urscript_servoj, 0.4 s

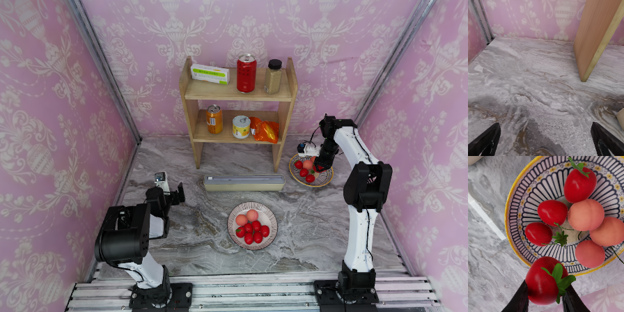R joints 0 130 123 -80 1 -63, 451 -313 116, 4 -2 -100, 88 -47 4, 33. L joints 6 94 20 53 4 -2, 385 333 81, 93 3 -36, 5 -100 5, 94. Camera -135 73 885, 65 -1 -76, -2 -100 0
servoj([-0.0058, 2.2726, 2.1464, -1.4028, 0.0127, -1.0921]) # right
rq_move(165) # right
servoj([0.0978, 1.6447, 0.3416, 0.9304, 0.0691, -0.0329]) # left
rq_move(0) # left

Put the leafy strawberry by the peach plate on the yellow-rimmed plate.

servoj([-0.0588, 2.3600, 2.1244, -1.3159, 0.0040, -1.1148]) # right
rq_move(177) # right
